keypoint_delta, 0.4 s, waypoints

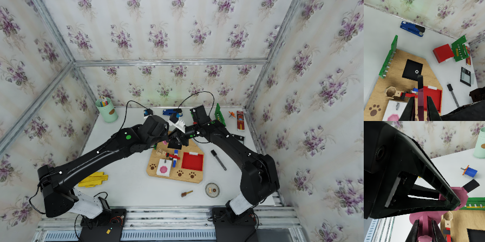R -61 616 406, -91 40 -6, 4 25 97, 14. L -93 598 436, 22 65 73, 92 -39 7, 15. Camera 887, 0 77 64, 100 0 0

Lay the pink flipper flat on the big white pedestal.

R500500500501504514499497486 L490476466512500498485510496
